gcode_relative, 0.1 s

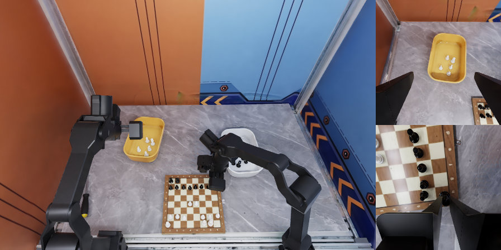R 285 -54 64, 3 12 -99, 99 -11 2, 9. L 354 299 282, 65 0 -76, 1 -100 1, 86. Camera -128 55 878, 65 0 -76, 0 -100 0

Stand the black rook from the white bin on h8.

T1 G91 G1 X-1.6 Y-0.2 Z-5.6 A0.0 B0.0 C0.0 S5.0
T2 G91 G1 X0.0 Y0.0 Z0.0 A0.0 B0.0 C0.0 S85.8
